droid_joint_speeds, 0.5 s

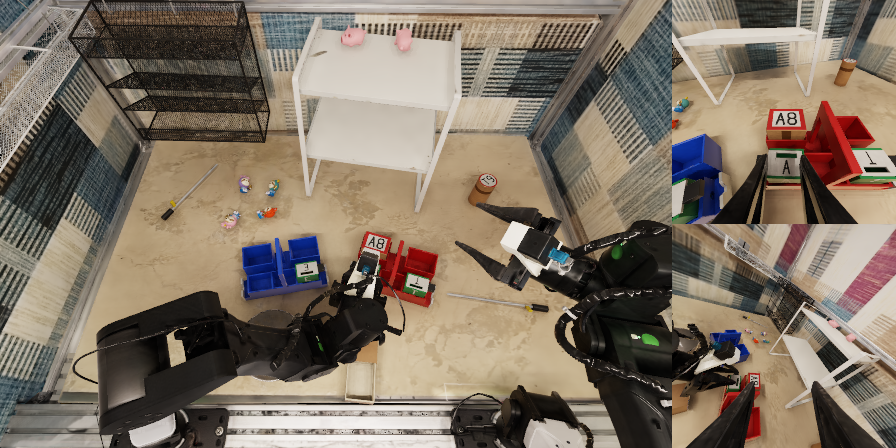R joints -10 43 37 -5 -63 -40, 249 -195 317, 60 80 -10, 72 -48 50, 59. L joints -68 110 46 38 -47 -18, 280 -56 95, 90 -29 -32, -32 -95 -2, 30. Camera -2 0 744, 52 1 -86, 0 -100 -1

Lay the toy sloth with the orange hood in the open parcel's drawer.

[0.00, 0.00, 0.00, 0.00, 0.00, 0.00, 0.37, 0.00, 0.00, 0.01, -0.01, -0.01, 0.00, 0.69]
